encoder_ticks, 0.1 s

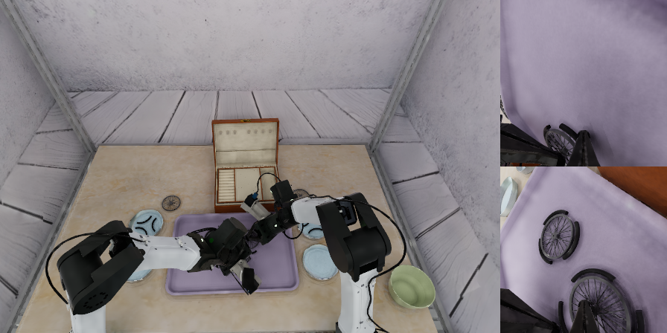R joints 21 114 62 -19 -43 -17, 325 -62 23, -2 72 -69, 69 -49 -53, 0. L joints -52 110 57 -1 5 96, 262 -57 15, 29 -51 -81, -40 71 -58, 0. Camera -120 -51 869, 66 -2 -75, -1 -100 1
2285,3345,2754,1827,1555,1860,0,1451,3298,2693,2034,2103,3146,0

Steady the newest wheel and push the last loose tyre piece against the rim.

2282,3356,2747,1812,1600,1853,0,1468,3315,2735,2007,2115,3158,0
